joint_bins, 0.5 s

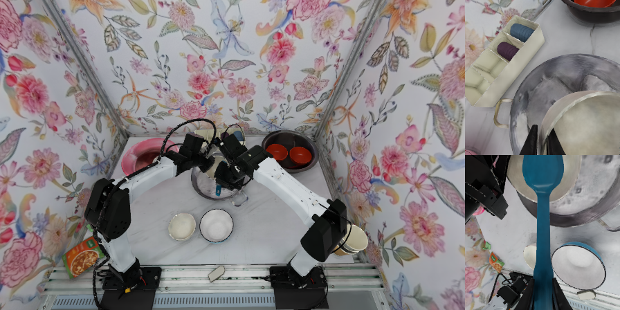R joints 40 94 93 -63 -13 60, 271 -21 231, 19 46 -87, -24 -84 -49, 19. L joints -31 107 84 -20 3 23, 442 26 171, 60 -42 -68, -73 -62 -27, 10. Camera -125 -64 872, 64 0 -77, -1 -100 0

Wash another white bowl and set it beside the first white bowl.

100 104 126 98 115 100 0 126 118 101 173 124 155 0
